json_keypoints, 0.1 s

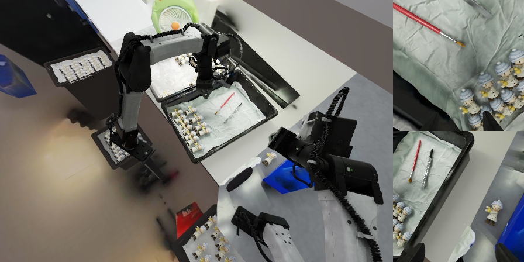R 237 -207 226, 51 30 -81, 10 -95 -29, 70. L 344 131 134, -9 -18 -98, -90 -40 15, 42. Camera -84 -90 721, 38 24 -90, 54 -84 0
{"right": {"points": [175.9, -243.1, 323.1, 232.0, -164.3, 239.1, 241.4, -249.8, 213.2]}, "left": {"points": [354.6, 151.9, 251.4, 316.2, 118.0, 138.5, 372.6, 143.2, 129.1]}}

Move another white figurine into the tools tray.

{"right": {"points": [175.8, -243.2, 322.9, 231.8, -164.2, 238.9, 241.2, -250.0, 212.9]}, "left": {"points": [325.5, 121.9, 243.3, 287.3, 94.1, 128.5, 344.3, 121.3, 120.6]}}
